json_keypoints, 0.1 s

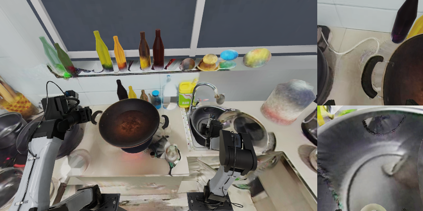R 419 -371 51, 84 -19 -50, -21 -98 1, 58. L 324 335 326, 80 12 -59, 16 -99 1, 70. Camera -104 -49 812, 69 1 -72, -1 -100 -3
{"right": {"points": [317.3, -349.0, 111.2, 426.9, -333.1, 50.6, 410.6, -409.5, 51.4]}, "left": {"points": [228.1, 320.4, 396.9, 330.9, 290.6, 326.3, 316.5, 379.7, 325.5]}}

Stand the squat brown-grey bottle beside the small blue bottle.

{"right": {"points": [322.6, -351.4, 116.2, 433.2, -336.7, 57.3, 416.3, -412.6, 57.9]}, "left": {"points": [228.0, 320.4, 396.8, 330.8, 290.6, 326.2, 316.4, 379.9, 325.5]}}
